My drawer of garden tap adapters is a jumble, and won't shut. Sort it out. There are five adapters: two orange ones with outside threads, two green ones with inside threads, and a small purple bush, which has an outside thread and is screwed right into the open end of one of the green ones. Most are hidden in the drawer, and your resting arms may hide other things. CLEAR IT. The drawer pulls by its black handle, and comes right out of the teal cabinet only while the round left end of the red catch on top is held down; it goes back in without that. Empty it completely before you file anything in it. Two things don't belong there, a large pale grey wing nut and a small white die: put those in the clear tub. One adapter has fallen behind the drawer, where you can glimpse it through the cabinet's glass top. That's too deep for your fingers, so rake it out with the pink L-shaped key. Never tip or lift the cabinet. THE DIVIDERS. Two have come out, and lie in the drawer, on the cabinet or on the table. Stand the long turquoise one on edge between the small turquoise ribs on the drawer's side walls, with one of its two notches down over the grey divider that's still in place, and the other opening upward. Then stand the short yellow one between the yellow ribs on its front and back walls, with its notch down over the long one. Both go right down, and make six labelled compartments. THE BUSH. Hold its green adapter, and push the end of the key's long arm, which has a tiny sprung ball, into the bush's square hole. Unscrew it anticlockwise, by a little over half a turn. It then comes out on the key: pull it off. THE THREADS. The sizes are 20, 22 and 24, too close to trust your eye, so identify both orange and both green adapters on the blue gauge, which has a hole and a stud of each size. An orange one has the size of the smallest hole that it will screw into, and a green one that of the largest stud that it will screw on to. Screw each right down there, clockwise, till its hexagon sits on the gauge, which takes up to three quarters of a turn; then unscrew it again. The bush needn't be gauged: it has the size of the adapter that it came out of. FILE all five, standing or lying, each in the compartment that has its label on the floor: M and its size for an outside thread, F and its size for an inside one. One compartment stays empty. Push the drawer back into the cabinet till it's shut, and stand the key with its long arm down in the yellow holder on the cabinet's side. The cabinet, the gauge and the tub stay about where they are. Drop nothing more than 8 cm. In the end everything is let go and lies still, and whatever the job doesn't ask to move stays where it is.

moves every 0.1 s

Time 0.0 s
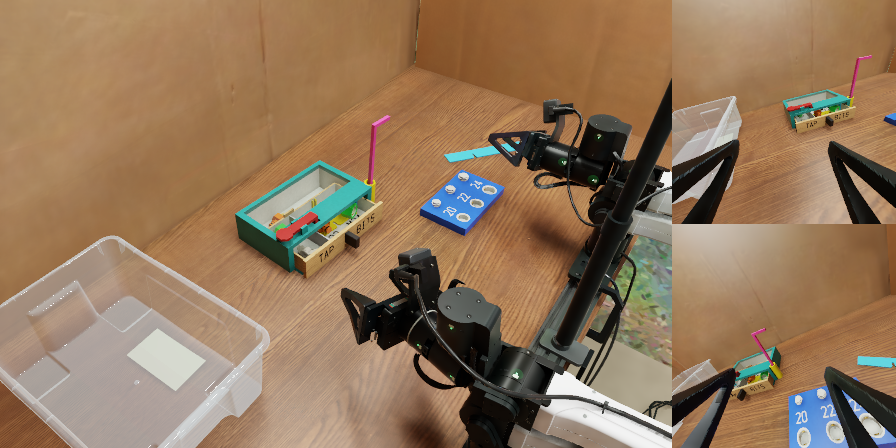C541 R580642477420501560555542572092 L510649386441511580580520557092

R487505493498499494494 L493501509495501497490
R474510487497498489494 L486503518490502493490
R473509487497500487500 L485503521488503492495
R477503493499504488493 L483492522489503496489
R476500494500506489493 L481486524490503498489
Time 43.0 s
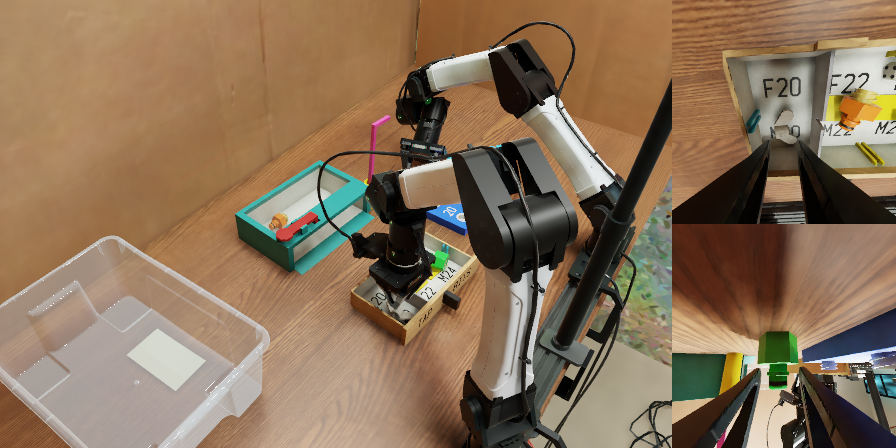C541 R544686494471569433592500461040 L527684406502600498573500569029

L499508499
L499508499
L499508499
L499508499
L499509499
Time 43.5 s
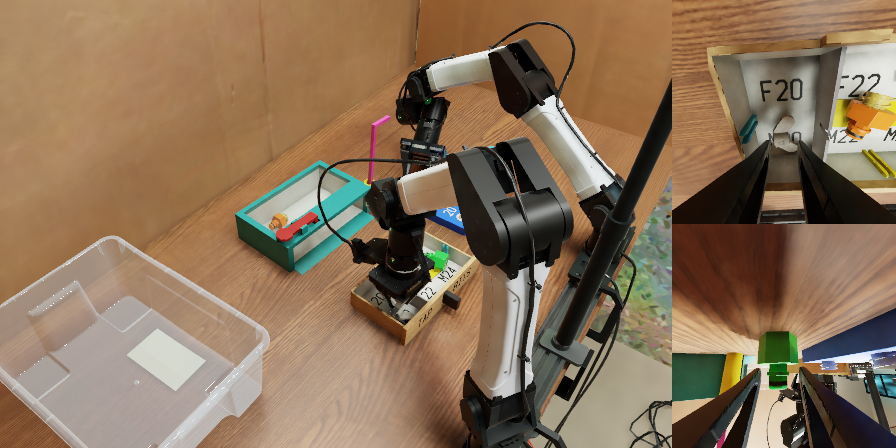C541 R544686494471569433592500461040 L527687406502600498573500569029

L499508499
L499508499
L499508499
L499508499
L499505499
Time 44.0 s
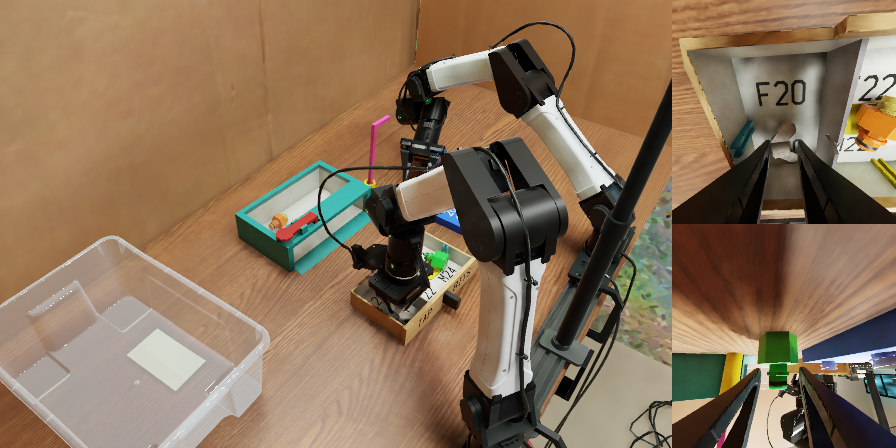C541 R544686494471569433592500461040 L527691406502600498573500569029

L499503499
hold
hold
hold
L499500500500500500472
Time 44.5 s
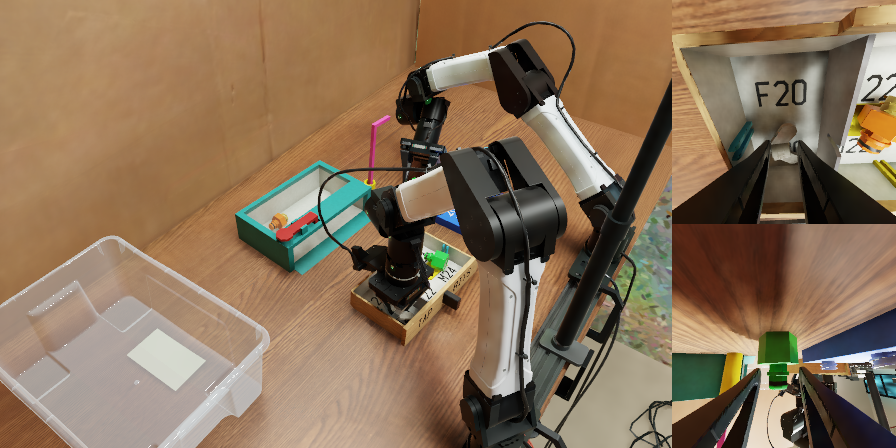C541 R544686494471569433592500461040 L527691406502600498573500569024

L499500500500500500472
L499500499500500500482
L499500499500500500482
L499500500500500500482
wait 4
L498486504
L497471508
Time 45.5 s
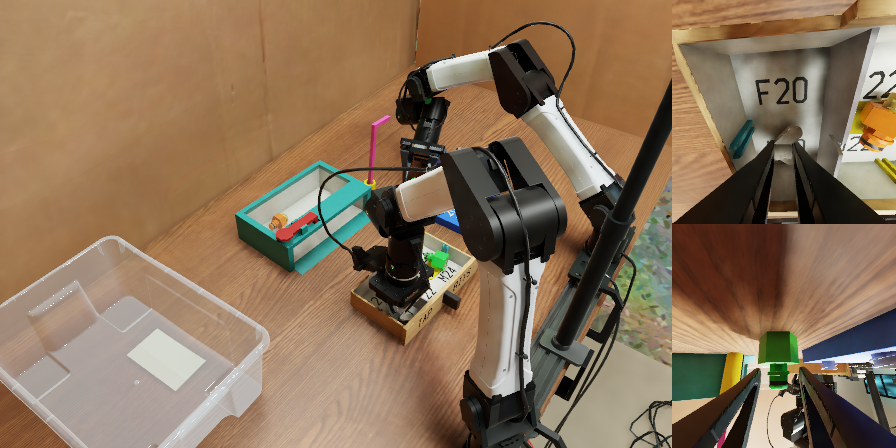C541 R544686494471569433592500461040 L527691405502600497573501568019

L495471511
L492462517506499502490
L495454511505499502490
L495445511506500503490
L493441513509499504490
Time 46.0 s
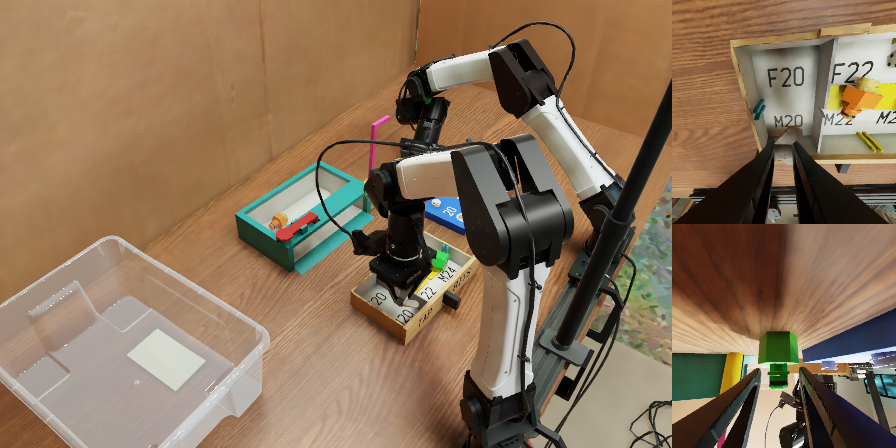C541 R544686494471569433592500461040 L527678404504600491573503568019

L493441510508499503490
L494444507507499503490
R498476499503496501500 L486440504508499503490
R496452499505492502500 L478434500508498504490
R496452495508488503500 L468440497509498504490
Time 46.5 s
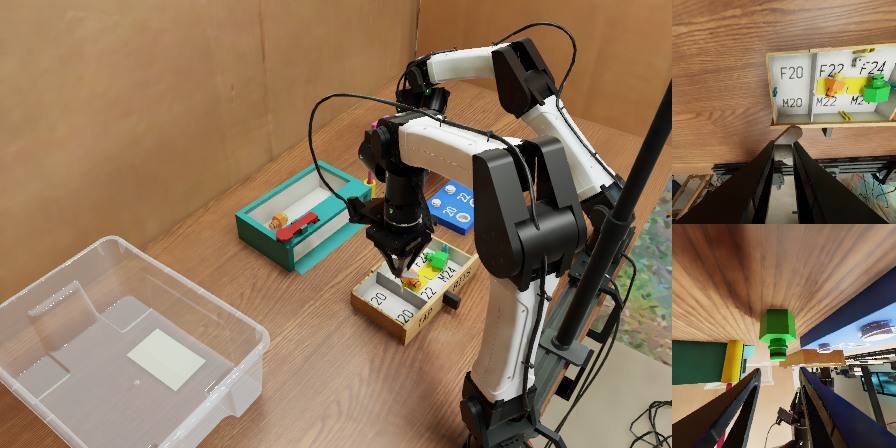C541 R544678494473569433593500463040 L524659403504600493572502569019

R497463493511486505500 L463451496509498505490
R499473486511484503500 L461461492507499505490
R500482486507487501500 L473471494506500504490
R503487482506486500500 L470478493505501504490
R506492479505485499500 L466484490504501503490
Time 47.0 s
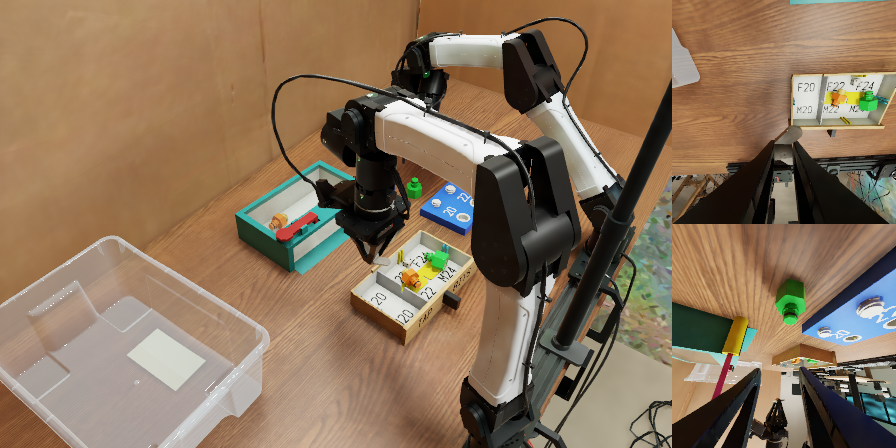C541 R543671493476575439596510475040 L513650400502600497570501571019

R508493474506482499500 L457485487504499504490
R507493476504485499500 L468488491503500503490
R506495476504485499500 L469490491502501503490
R507497475504485499500 L464490490503501503490
R507498471505483498500 L457490486503500503490
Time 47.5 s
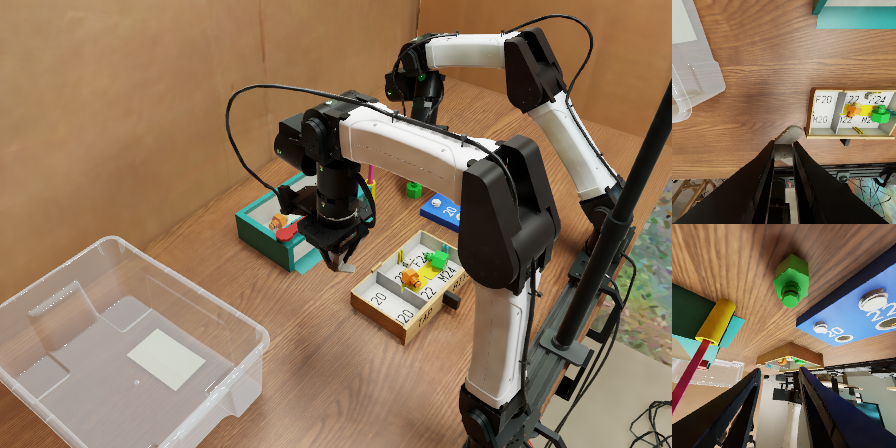C541 R544670485487579440599512494040 L497649394500600500568500574019

R506498476504486499500 L467490489502501503490
R505498477505485500500 L468490490502501503490
R505499477505485500500 L464490489503501503490
R505500474506483500500 L457490486503500503490
R504499478505486500500 L468491489502500503490
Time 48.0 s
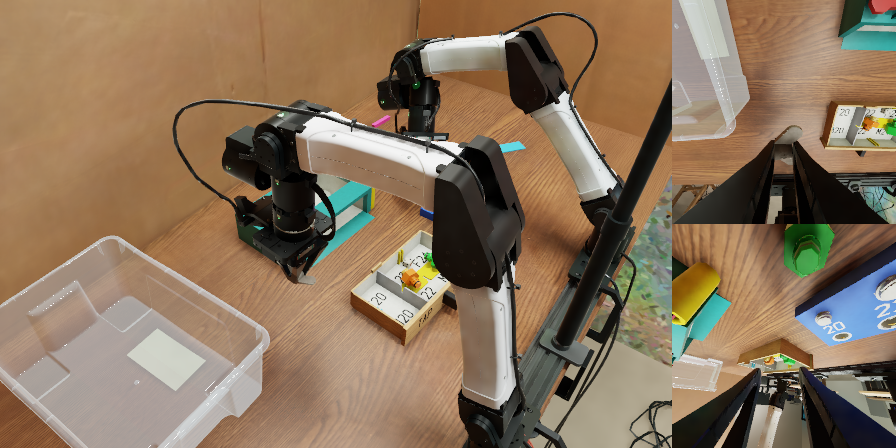C541 R544670478496581442599512510040 L484649389499600501566501575019

R505499479505486500500 L469490491502501503490
R506499478505485500500 L465489489503500503490
R506499475506483500500 L457490486503499504490
R505499479505486500500 L468491489503500503490
R505498479505486500500 L469491490503501502490
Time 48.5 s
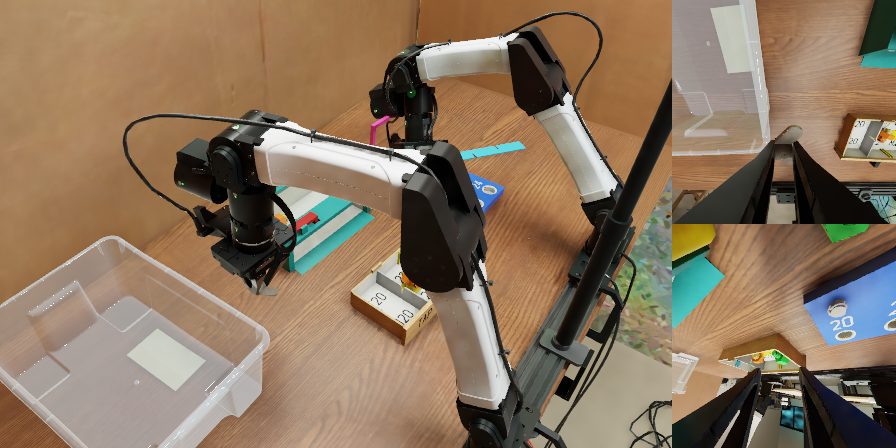C541 R544670470505584447595512529040 L469649383497600501565501576019

R506499479505485500500 L466490489503500502490
R506499475506483500500 L458491486504499503490
R505499478505486500500 L469492490503499503490
R505499475505485499500 L469491490503500503490
R506500477505485499500 L466489490504500504490
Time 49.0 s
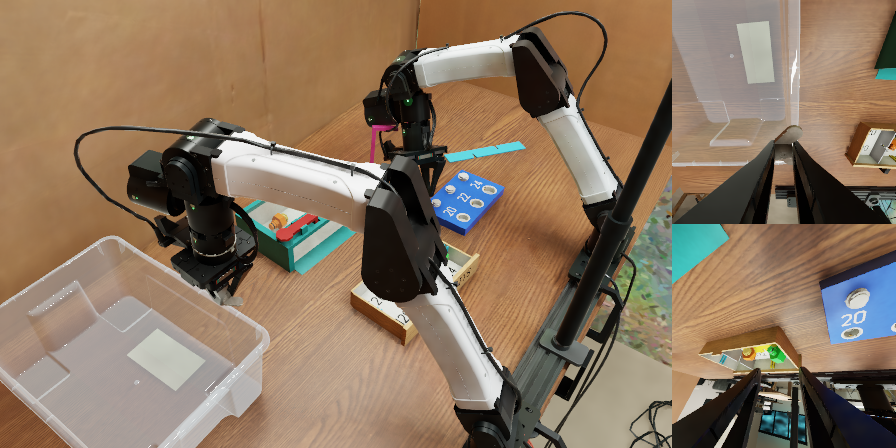C541 R544670463513587452589511544040 L456648379496600502564501577019

R507499477506483500500 L458491487505499506490
R506498481505486500500 L469493488504499504490
R506499474505484499500 L470493489504500507490
R507502468505482498500 L466491490506500510490
R508505462505479497500 L458490487507499514490
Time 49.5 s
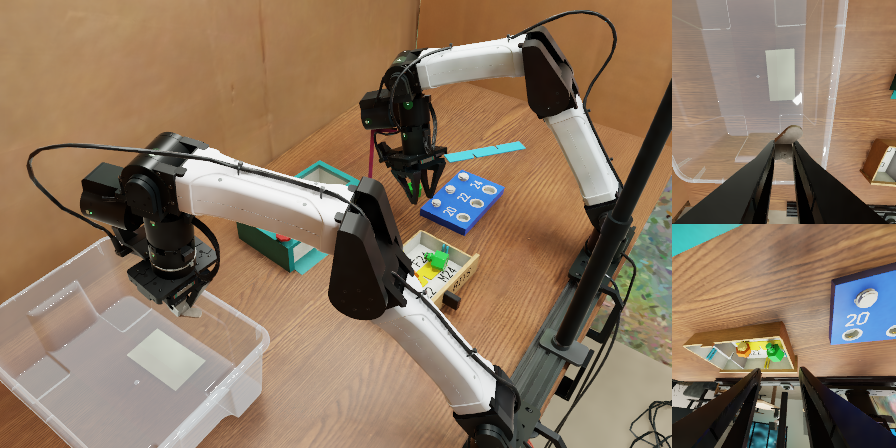C541 R543669457517590461580511559040 L441649373487599506563504578019

R510506471503484496500 L470491489505499510490
R508504482504487498500 L472497489504499508490
R508502484506486499500 L467501491504500509490
R508502481506484499500 L460505488505499511490
R507500482505486499500 L471502489504499508490
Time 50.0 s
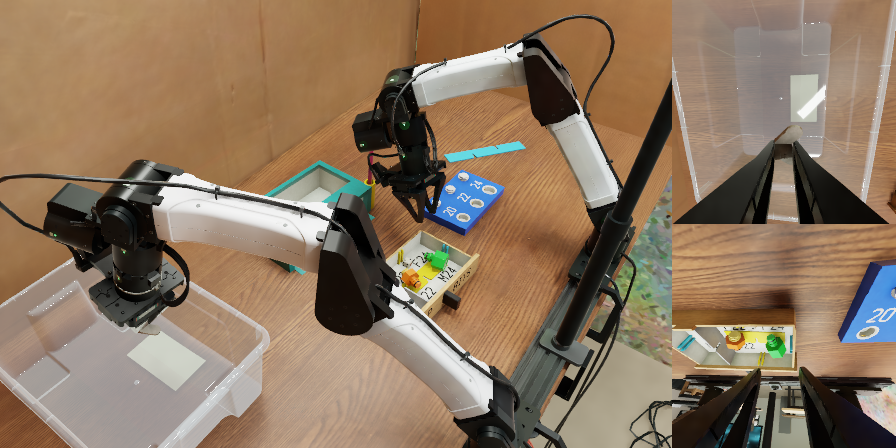C541 R544671449525591468568507573040 L428652368476597509560508579019

R506501483505486499500 L479509491503499504490
R507503483505485499500 L481518494503500501490
R507505480505483499500 L479528494
R507515482505484499500 L483534494502499498490
R508523486504486498500 L488534495501499497490
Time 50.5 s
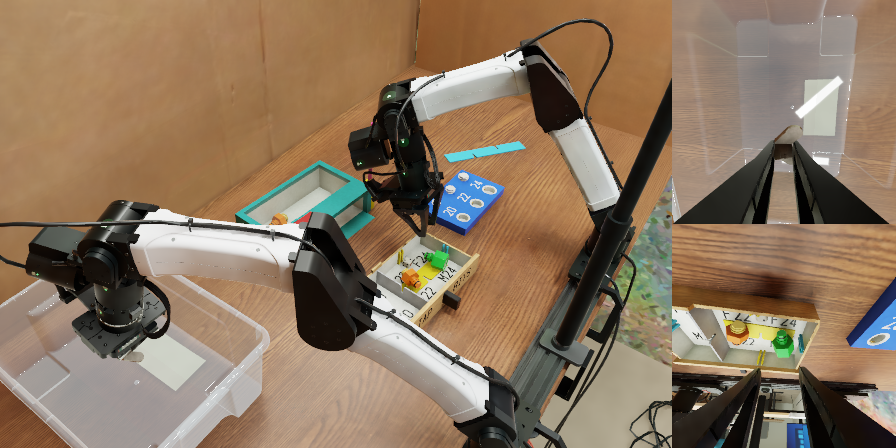C541 R543673442529593476554505584040 L421664366476597509560507580019

R509524491503489496500 L493528498501499496490
R510518494503492496500 L496532498501499495490
R510514496502495495500 L496531498501499495490
R511512497502496495500 L496522499501499497490
R510511497502497495500 L496519499501499497490
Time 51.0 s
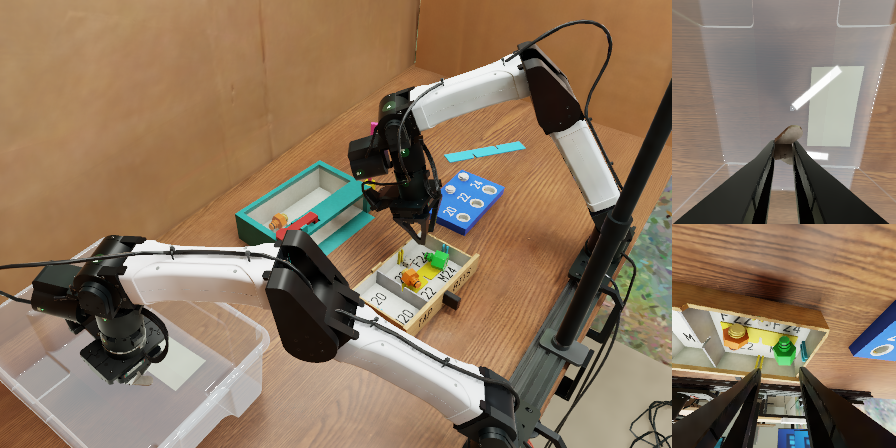C541 R543676441529593479550504587040 L421679366486599507560503580019

R510511497502497495500 L495514499
R509510497501497495500 L494511499502499500490
R507508497501498496500 L495508499502499500490
R505506498501499497500 L498509498
R503504499 L497508498502499499490
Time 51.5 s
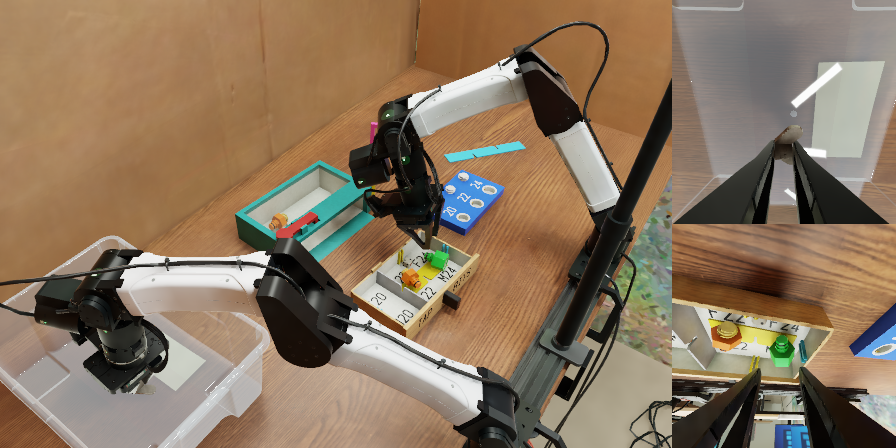C541 R545678440533592481548501588040 L421685366488599507560502580019

L497506498502499499490
L497507499
L496506499502499499490
L495503499
L494499499
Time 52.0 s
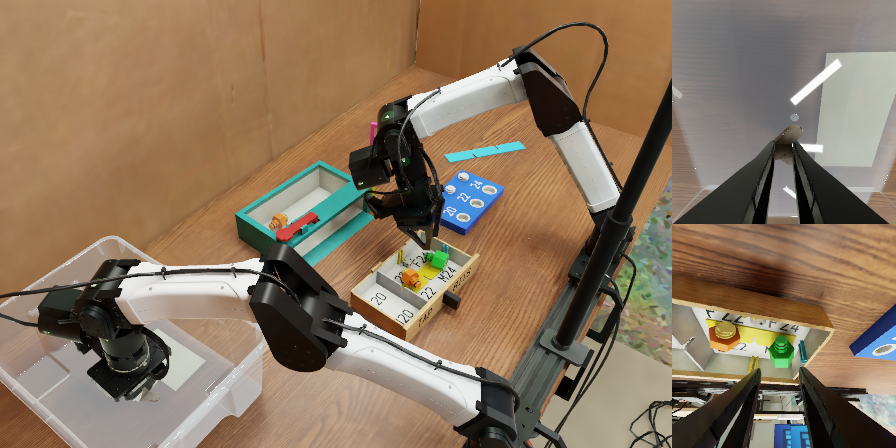C541 R545678440533592481547501588040 L421690365491599506560501580019

L494495499
L495496499
L494495499
L495496499
L495495499
L495496499
L496496500
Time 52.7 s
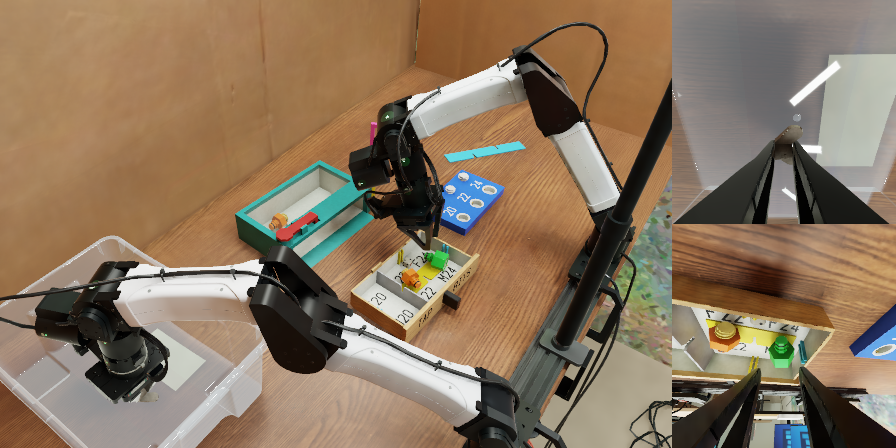C541 R545678440533592481547501588040 L421689365490599507560500580019

L496496501
L498498501
hold
hold
hold
L501500500499500499519
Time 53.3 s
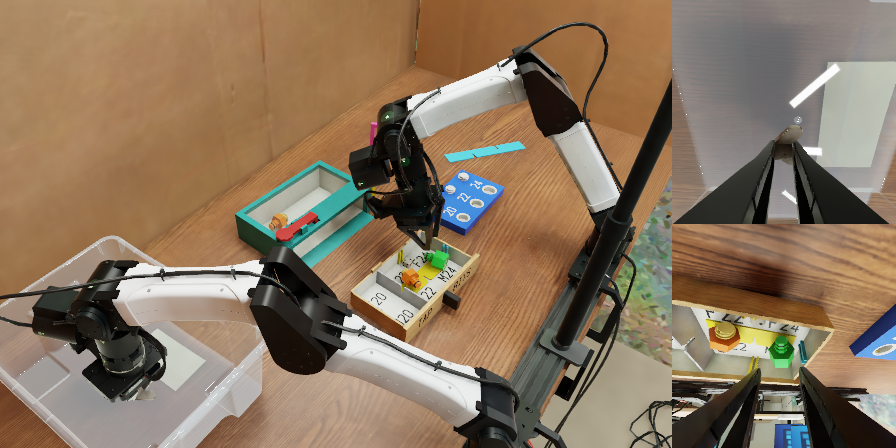C541 R545678440533592481547501588040 L420689365489599508560500580019

L501500500499500499519
L501500500499500500515
L501501500
L502502500
L503502499
L503502499
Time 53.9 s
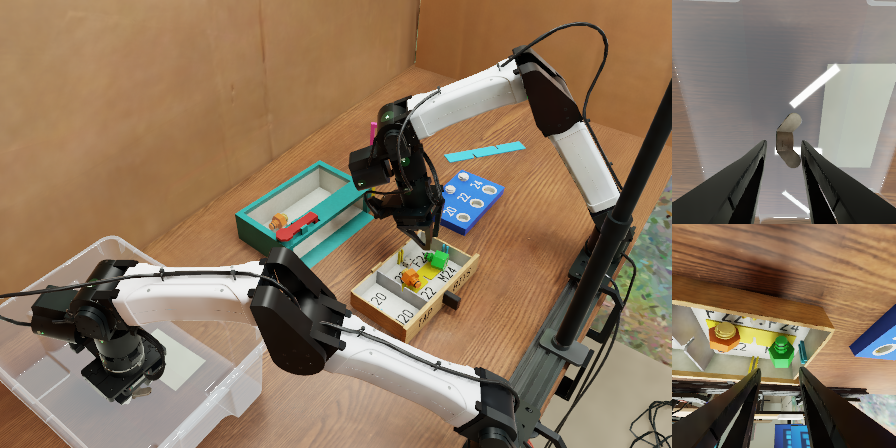C541 R545678440533592481547501588040 L420689365489599508560500580036

L502501499
hold
L499498500
L499498500
L499498500
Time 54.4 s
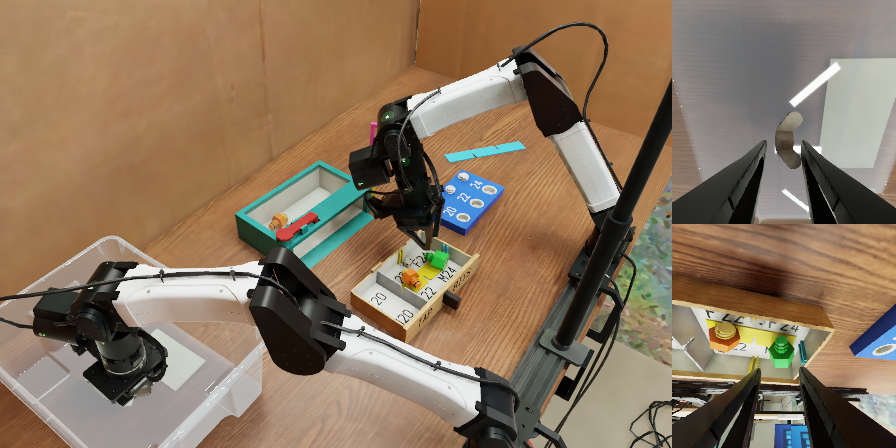C541 R545678440533592481547501588040 L420689365490599507559500580036

L499498499
L499498500
L500498500
L500498500
L500497500
L499496500
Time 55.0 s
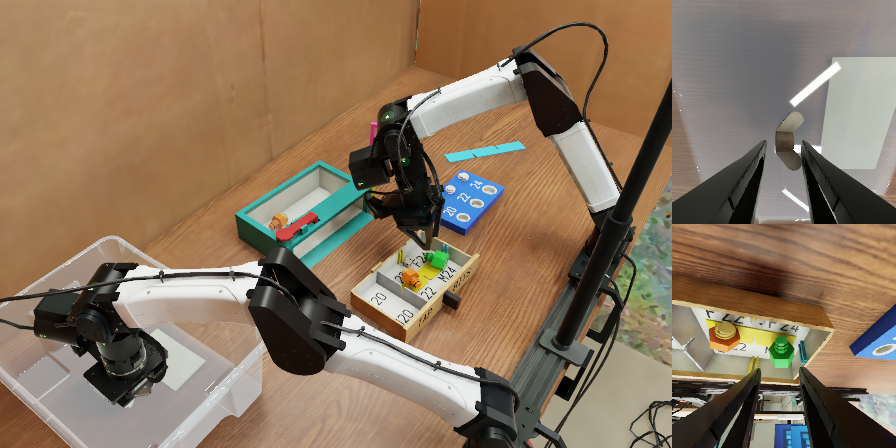C541 R545678440533592481547501588040 L420690365490599507559500580036

L499496500
L499496501
L499496501
L499496500
L499496500
L499496500
L499496500
L499496501
L499496501
L499496500
L499496500
L499496500
L499497500
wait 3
R501506499
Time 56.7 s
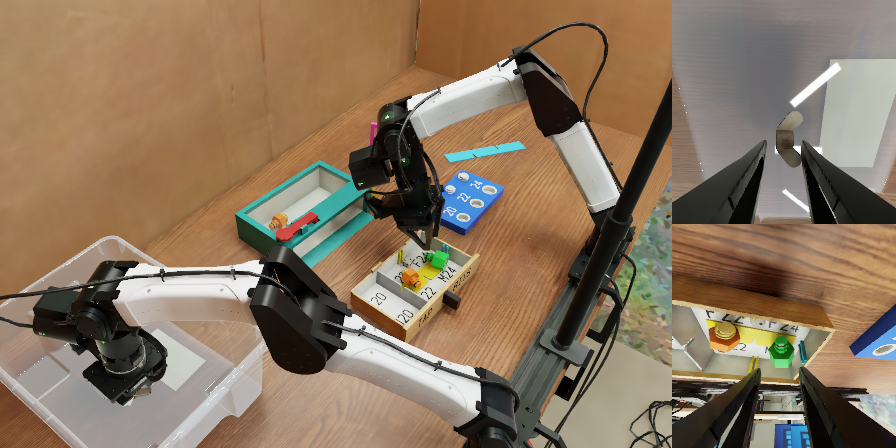C541 R545679440533592481547501588040 L420689365489599507559500580036

R502512498500501500500
R503514498
R502513498
R501512499
R501511499
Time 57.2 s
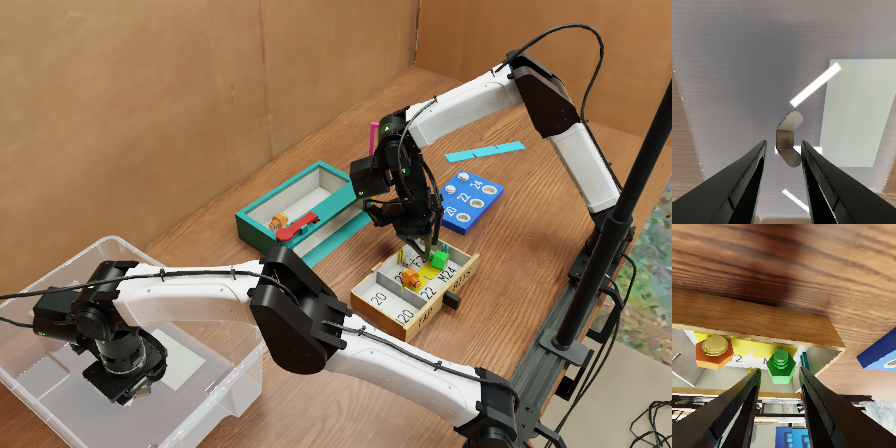C541 R546684440533593481548501588040 L420689365489599507559500580036

R501510499
R501509499
R501508499
R501508499
R501508499
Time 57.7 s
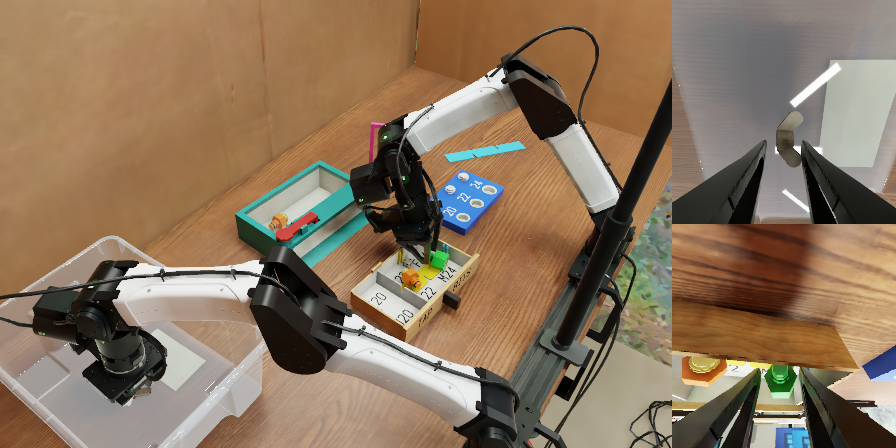C541 R546688440533593481548501588040 L420689365489599507559500580036

R501507499
R501504499
R500502499
hold
hold
hold
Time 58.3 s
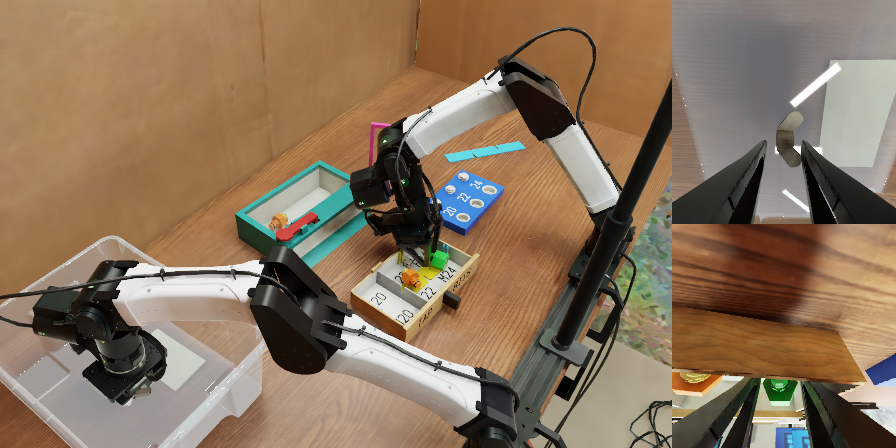C541 R546690440533592481548500588040 L420689365489599507559500580036

R500500499500500500460
R500500499500500500460
R500500499500500500483
R500500499500500500483
R500500500500500500483
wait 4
R497481500
R493463501
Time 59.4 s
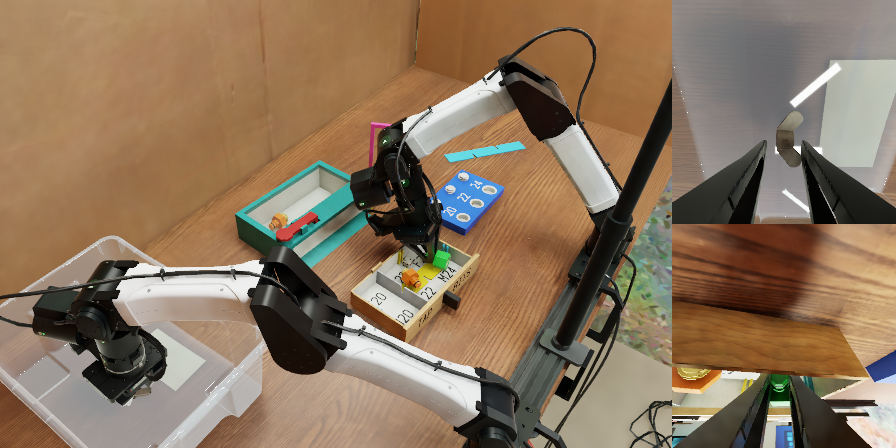C541 R547688439536591481548499588018 L420689365489599507559500580036

R490450504499500504490
R486447507499499510490
R494455518499497517490
R496460528498495525490
R499469540500493527490
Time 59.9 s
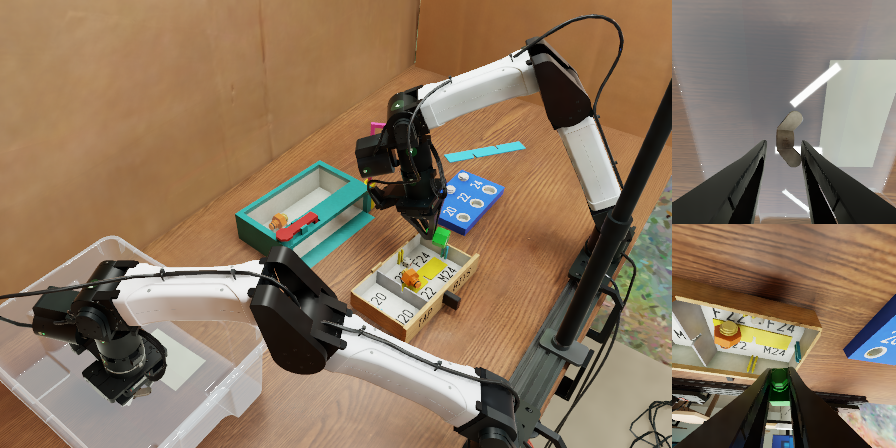C541 R545675444523595481546506588018 L420689365489599507559500580036

R503479544501492525490
R503478544503490524490
R504471544504489523490
R502460545505488525490
R501455545506488526490
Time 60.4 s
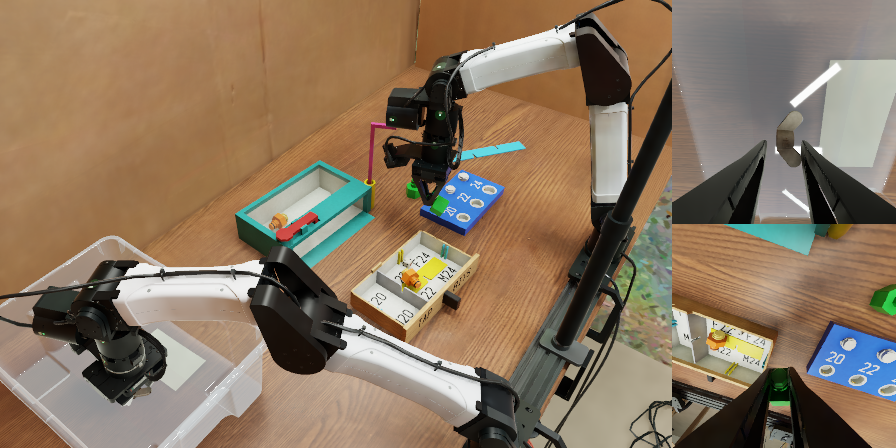C541 R546668462495599485537515592018 L420689365489599507559500580036

R501459543506488526490
R501464540505488526490
R502474525503489518490
R502488524503489518490
R499498528504489521490
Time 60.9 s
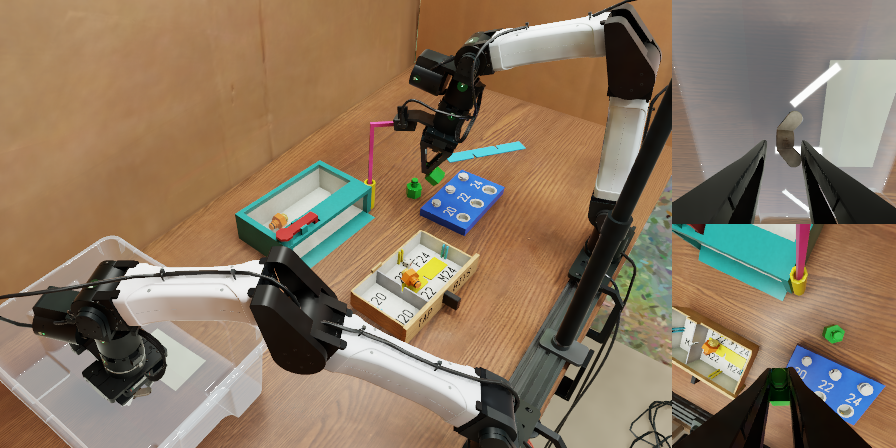C541 R546661475472596490525517595018 L420689365489599507559500580036

R503498522502492517490
R504497523503491518490
R499497527504490522490
R501493521503491518490
R502499519503491517490
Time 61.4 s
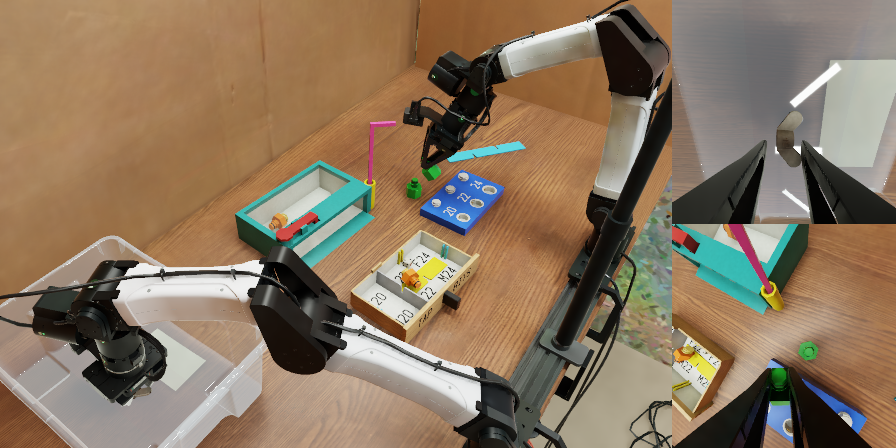C541 R547667489452587492515517597018 L420689365489599507559500580036

R498506522504490520490
R501509521502492518490
R504509524501491518490
R501503528502489521490
R501497534503489524490
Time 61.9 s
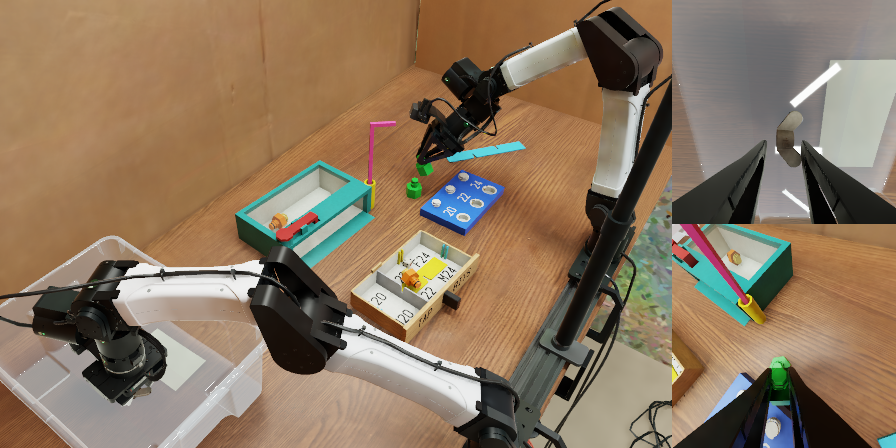C541 R547672500435576493506514599018 L420689365489599507559500580036

R501494533504488526490
R499491533505488527490
R497489534507488528490
R496493533508490527490
R496496529509492525490
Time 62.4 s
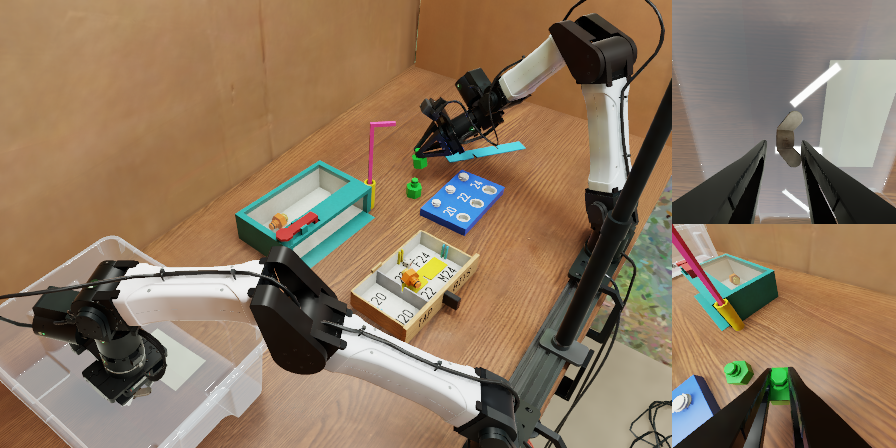C541 R547678517415552491494506600018 L420689365489599507559500580036

R498497521507494521490
R499500512503495514490
R501502505501496509490
R501502503500497506490
R502501504501498505490
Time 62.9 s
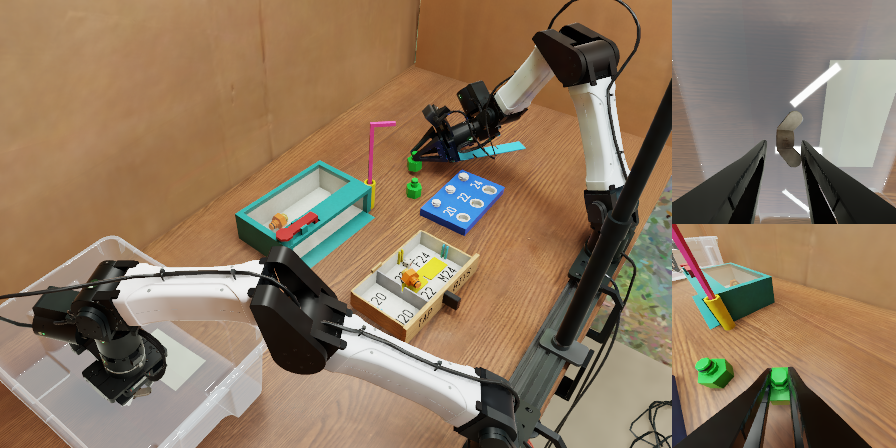C541 R546683520410542490489502599018 L420689365489599507559500580036

R502500505501498505490
R503499505501499504490
R503499505501499504490
R503499505502499504490
R504501504501499503490
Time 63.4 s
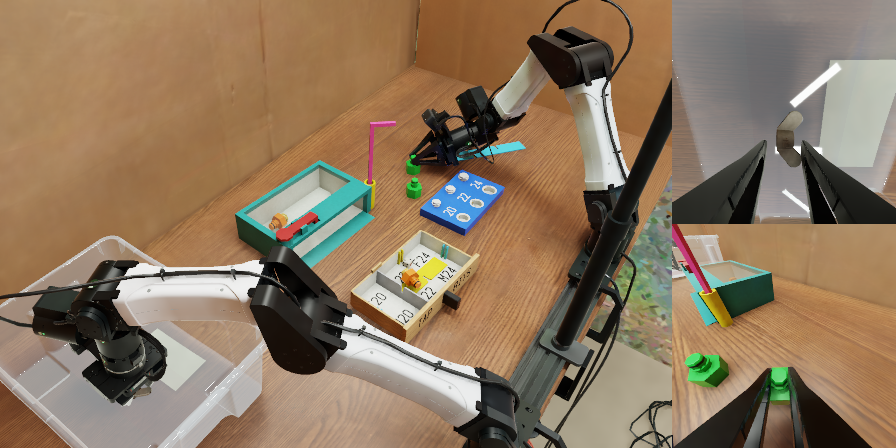C541 R546685520409540489489501599018 L420689365489599507559500580036

R504500504
R504500504
R504500504
R504500504
R504500504
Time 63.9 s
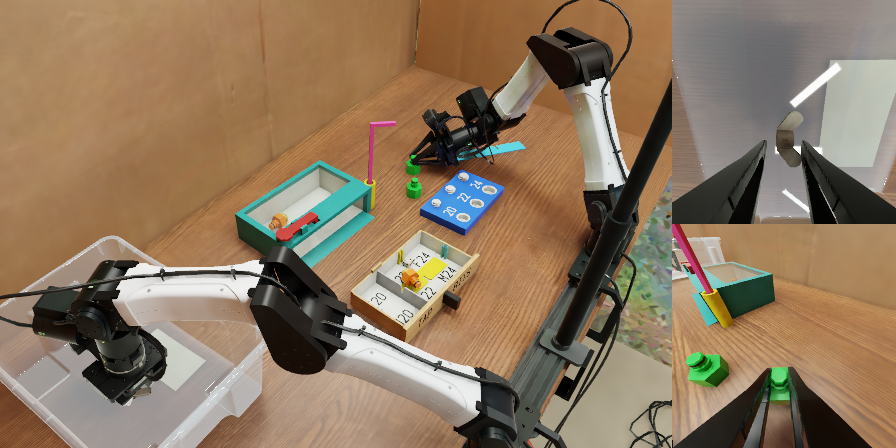C541 R546685520409539489488501599018 L420689365489599507559500580036

R504500504
R503500504
R502500505
R502500505
R501500504
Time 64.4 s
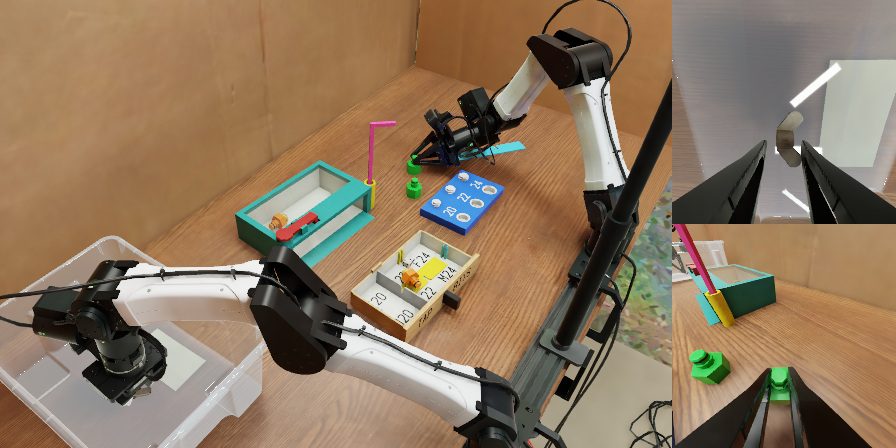C541 R547685520408538488487501599018 L420689365489599507559500580036

R501500504
R500500503
R500500503
R500500502
hold
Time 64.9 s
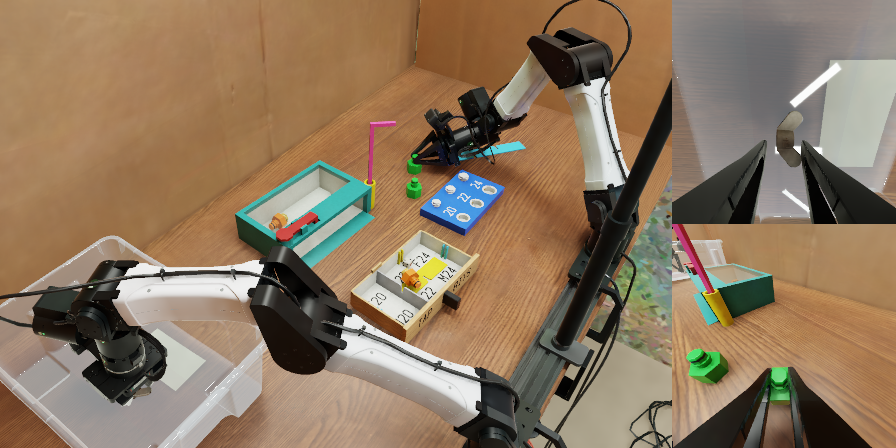C541 R547685521408538488488500599018 L420689365489599507559500580036

R500500501500501500524
R500500501500501500524
R500499500500500500518
R499497498
R499497498
R499497498
R499497498
R499497498
R499497498
R499497498
R499497498
R499497498
R499497499
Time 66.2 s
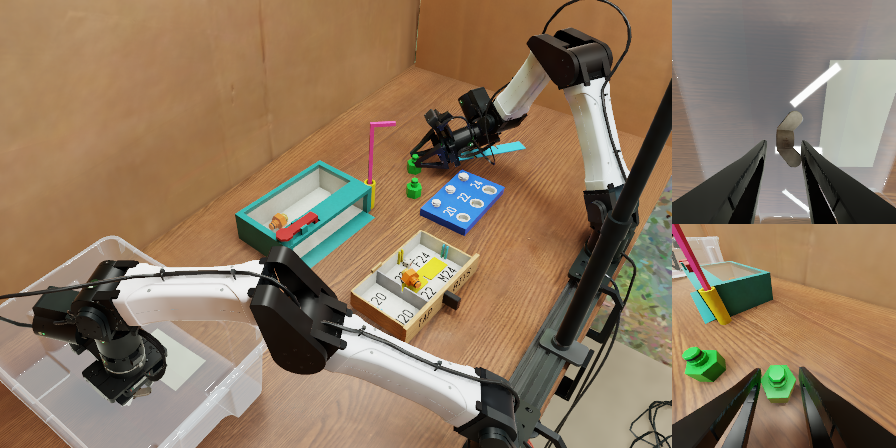C541 R547686521408539489488500599040 L420689365489599507559500580036

R499498499
R499498499
hold
hold
R499476496504499498500
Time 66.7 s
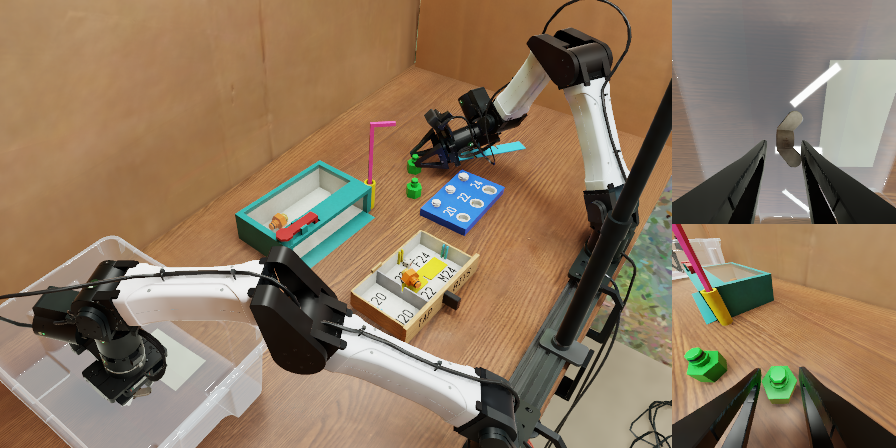C541 R547686521409539488488502599040 L420689365489599507559500580036

R498454493509498497500
R496445490519496496500
R495450487527493495500
R494472477527490492500
R497489472526489490500
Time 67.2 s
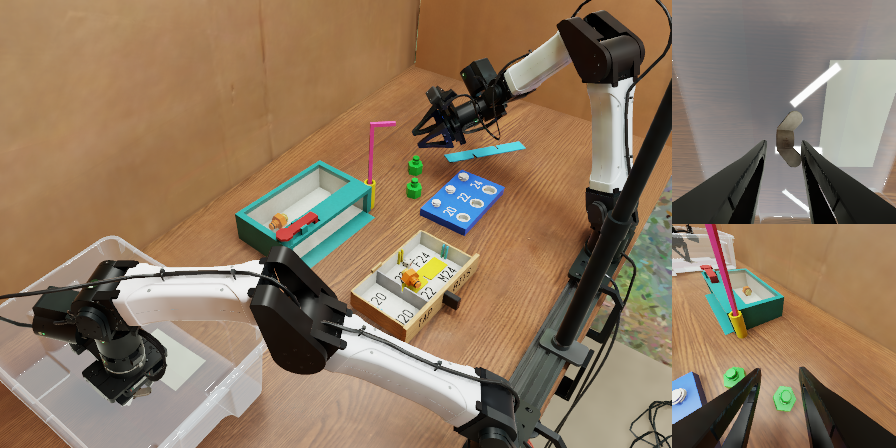C541 R546668516411544489482487597040 L420689365489599507559500580036

R498499468525488489500
R499504466524486489500
R499507465524484489500
R499509464523484489500
R499508464523483489500
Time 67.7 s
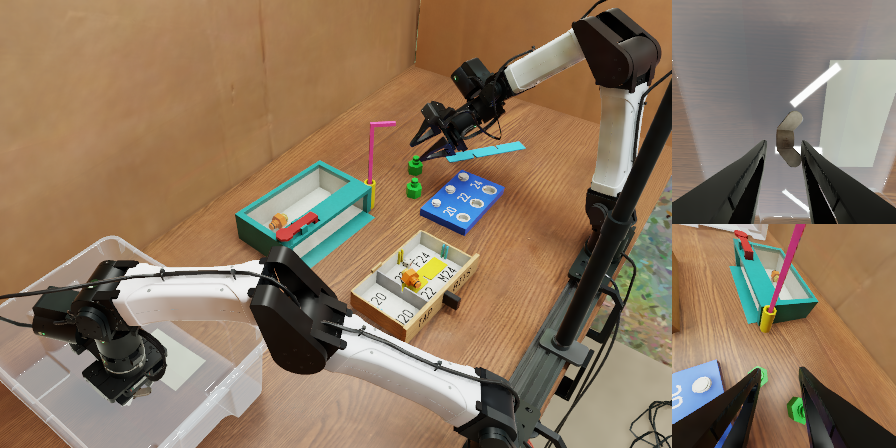C541 R544667499421559484458466584040 L420689365489599507559500580036

R500507464523483488500
R501505465523483489500
R501505465523483489500
R502506465522483489500
R502507466521483488500
